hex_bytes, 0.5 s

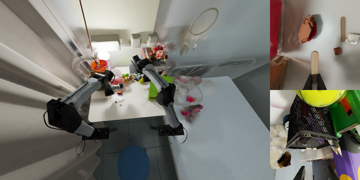R 127 583 462, 45 74 50, -67 -9 74, 35. L -195 637 257, 5 100 2, 32 0 -95, 9. Camera 730, 2 91 42, 100 -2 0

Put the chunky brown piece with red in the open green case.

A2E7E754E78C987A9E77F6D16F75D483C8D992AFFF
